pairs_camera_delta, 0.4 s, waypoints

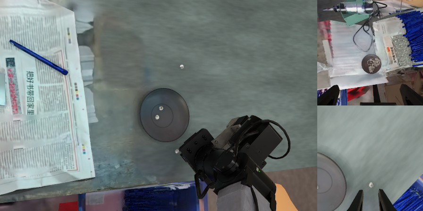R 78 99 766, -19 -4 98, 62 77 16, 26. L -568 35 193, -31 -32 90, 91 16 38, 92. Camera 715, 40 -13 -91

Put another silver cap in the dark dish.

R: position x=-10 y=+4 z=+25 rotation rx=-2.2 ry=-2.6 rz=-1.1 grip=+1 | L: position x=+0 y=+0 z=+0
